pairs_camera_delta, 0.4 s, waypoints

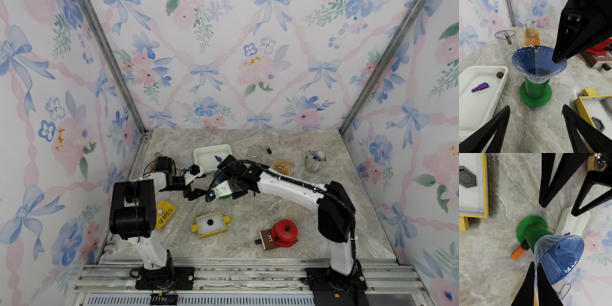R 0 137 869, -27 24 93, -40 -91 12, 5. L -108 134 901, 88 9 46, 24 76 -60, 79. Camera 879, 1 -63 -78

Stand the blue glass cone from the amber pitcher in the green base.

R: position x=-2 y=-1 z=+1 rotation rx=-2.6 ry=+3.0 rz=-2.5 grip=-5 | L: position x=+0 y=+0 z=+0 grip=+1
